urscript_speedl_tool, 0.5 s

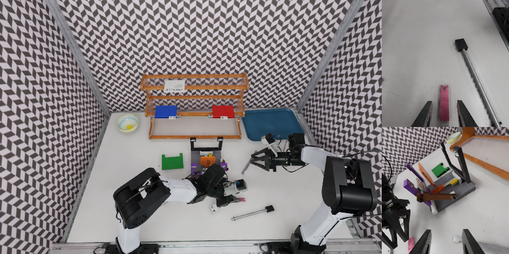R 256 764 442, -92 34 21, 34 42 84, 40. L 174 828 302, 82 57 0, 0 1 -100, 32. Camera 875, -2 77 64, 100 2 0

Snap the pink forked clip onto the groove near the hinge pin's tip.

speedl(in_tool([0.000, 0.000, 0.000, 0.00, 0.00, 0.00]), a=5) # right
rq_move(145) # right
speedl(in_tool([-0.032, -0.002, 0.025, 0.00, 0.00, 0.00]), a=5) # left
rq_move(169) # left
